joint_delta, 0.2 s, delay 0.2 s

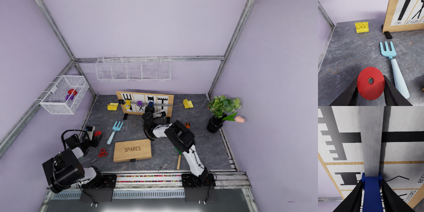R joints 46 124 71 53 52 91, 471 -9 175, 99 -11 0, 0 1 -100, 38. L joints 40 76 18 12 45 36, 287 383 63, 83 -22 -51, -26 -97 0, 47. Camera -120 -66 886, 63 0 -77, -1 -100 -1

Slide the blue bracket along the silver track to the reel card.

R500500500500502500524 L500500500500500500493
